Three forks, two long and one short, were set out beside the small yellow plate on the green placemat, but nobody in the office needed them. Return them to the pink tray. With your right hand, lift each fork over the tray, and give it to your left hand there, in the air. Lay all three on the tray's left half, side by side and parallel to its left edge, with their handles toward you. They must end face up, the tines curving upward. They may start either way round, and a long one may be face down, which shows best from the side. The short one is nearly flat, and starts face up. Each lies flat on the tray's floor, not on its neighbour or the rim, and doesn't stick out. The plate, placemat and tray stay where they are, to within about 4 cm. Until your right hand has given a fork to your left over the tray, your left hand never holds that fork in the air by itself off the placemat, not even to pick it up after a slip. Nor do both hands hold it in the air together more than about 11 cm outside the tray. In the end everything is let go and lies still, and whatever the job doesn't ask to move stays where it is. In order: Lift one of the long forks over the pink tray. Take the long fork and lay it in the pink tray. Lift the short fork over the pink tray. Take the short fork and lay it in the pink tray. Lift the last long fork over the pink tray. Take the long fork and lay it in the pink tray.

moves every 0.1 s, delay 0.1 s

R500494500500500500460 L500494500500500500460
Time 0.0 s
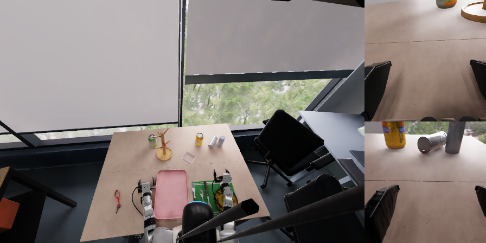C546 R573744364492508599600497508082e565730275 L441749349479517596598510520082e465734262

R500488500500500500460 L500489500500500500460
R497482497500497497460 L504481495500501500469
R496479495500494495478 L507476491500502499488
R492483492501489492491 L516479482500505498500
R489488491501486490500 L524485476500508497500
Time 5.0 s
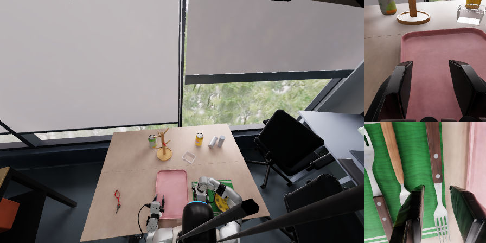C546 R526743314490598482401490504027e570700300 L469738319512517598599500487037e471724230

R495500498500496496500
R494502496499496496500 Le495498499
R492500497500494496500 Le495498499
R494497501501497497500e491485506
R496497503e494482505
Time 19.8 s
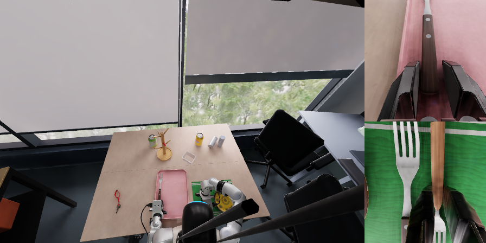C546 R539753310505597475401502487011e569689302 L467753315497550586600499504023e467725232

R496503500500501502491 L499502499
R496503499500501502491
R496496499 L500498499501500500500
R496490499 L499494498503500500500
R491479503501502501491 L501484498507501501500
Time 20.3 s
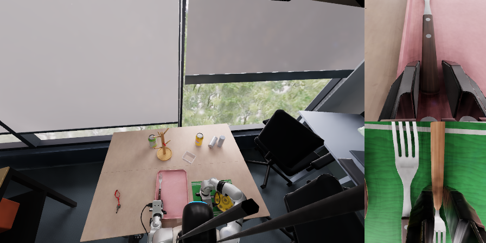C546 R538753310504597475401501489010e569689302 L467753315496550587600499504022e467724232

R488470506502504501491 L503475499511502502500
R478472512505509503491 L509469504514506503500
R470478516506512505491 L515467507515510504500
R473486515506511504491 L514475507511510504500
R471489517506512504491 L518477507510512504514
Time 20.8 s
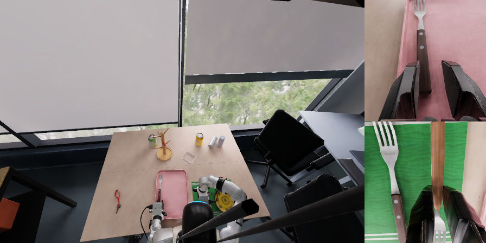C546 R531744314498598480400498499010e568683303 L469746314501541591600502498022e466721229

R468489521508514505491 L522478507510514505514
R468490520508513505491 L522479507509514505508e485496504
R468489522508515505491 L522479507509514505500e483496506
R465488523509515506491 L524478507510516505500
R467488522508514506491 L522479506509514504500
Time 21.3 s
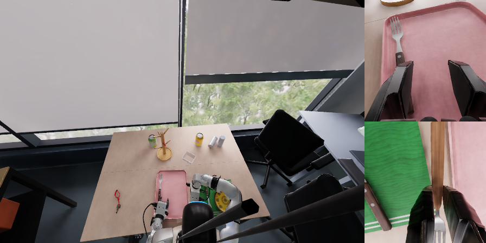C546 R518741321491599490402492517010e561683305 L477741316517534593597510479035e461720230

R468488522508515506491 L521481506509514504500
R469488522508514505491 L520483507509513504500
R471488520508513505491 L518486506508512504500
R479490516506510504491 L513489504506509503500
R483491514505508504491 L509492504505507502500
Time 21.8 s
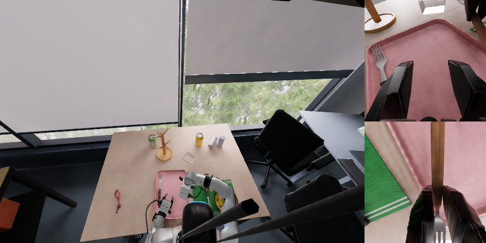C546 R506738329484599502407484534010e553682307 L485736318532527591591518462035e457720234

R484491513505507503491 L507493504505506502500
R484491512505506503491 L506494504504505501500
R487491510505506503491 L505494504504504501500e492499506
R489492509504505503491 L504494503504504501500e492498506
R490492508504504502491 L504494503504504500500
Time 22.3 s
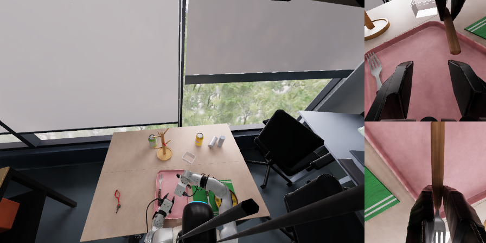C546 R500737333482598508411480542010e548682307 L487737319537527589587522457035e455720236

R490493507503503502491 L504493503504503499500
R491493507503503502491 L504494503503503500500
R491493507503503502491 L504494502503502500500
R493493506503502502491 L503495502503502500500
R495493505503501501491 L502495501503501499500
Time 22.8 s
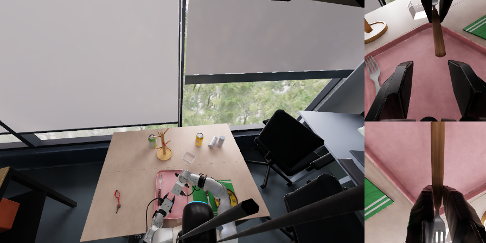C546 R497736334481598511414478545010e546683307 L487737319539526588586524455035e453720237

R496494504 L502493502503501499500
R497494504 L503492502503501499500
R497495503 L503493501503501499500
R498494503 L502494501503501500500
R498496502 L502495501
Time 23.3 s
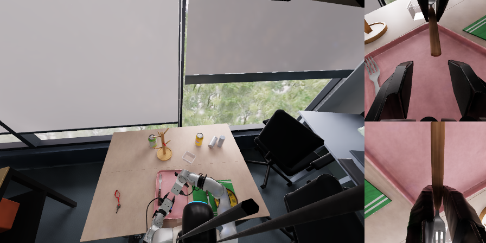C546 R497735335481597512414477546010e545682307 L487736319540525588586523455035e453720237

R499497502 L501497500
hold
hold
hold
hold
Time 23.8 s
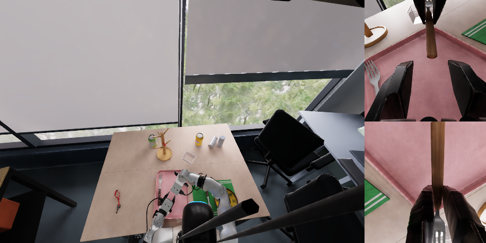C546 R496734336480597513414477546010e545682307 L488735320540523588586524454035e454721238

L502501505
L505502509500499499500
L508504516
L509507519
L507508515
L504509509
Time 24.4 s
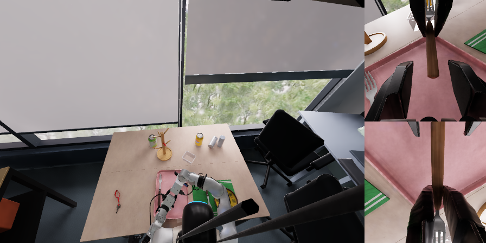C546 R496734336480597513414477546010e545682307 L492734326541521589586524455035e455725244

L501507504
L500504502
L500503501499499500464
L500502501500499500464
L499502501500499500479
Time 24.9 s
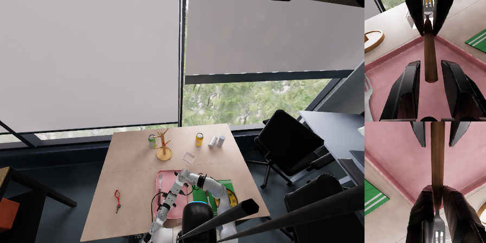C546 R496734336480597513414477546010e545682307 L493736327540523589586523455016e455726246

L499502501500500500489
L499502500499500500489
L499502500499500501489
hold
hold
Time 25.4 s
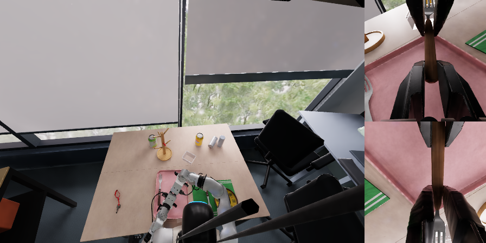C546 R496734336481597513414477546010e545682307 L493736327540522589586523455012e456726246

R500500499499500501517
R500500499499500501517
R500501499500500500512
R501501500 L501497501
L501497501
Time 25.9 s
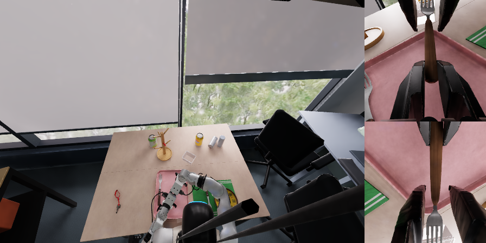C546 R496734335480597513414476545025e545682307 L492737327540525588586523455012e455726246

L501498501
L501498500
R502496500
R504491500
R513488497498497499500 L498501499500498499490
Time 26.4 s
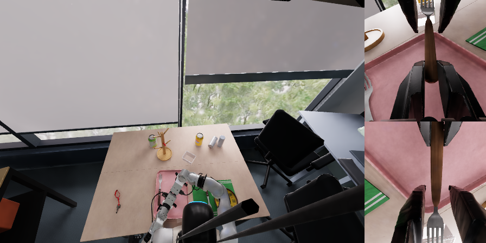C546 R497733336480597514414476545025e546681307 L492736327540524589586523455012e456726246

R520487493497494499500 L496501498499497498490
R528496490495489497500 L491504496497493497490
R532505487494485496500 L487506494496490496490
R531510487494485496500 L487505494496489496490
R533513487494485495500 L486505493496489495490
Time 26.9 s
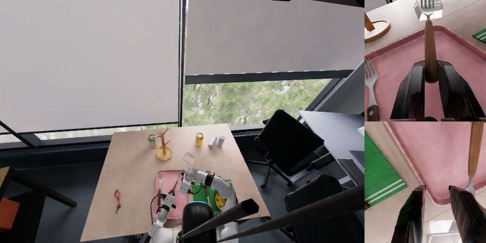C546 R508731333482598506409481537025e555679306 L489738326532526591591520463012e457726243

R534515487494485495500 L484506492495488495490
R537516487494485494500 L483507491494487495490
R537516487494484494500 L483507492494486495490
R537516487494483495500 L483507491494486494490e505496490
R538515488493484495500 L483508491494487494490e504496491
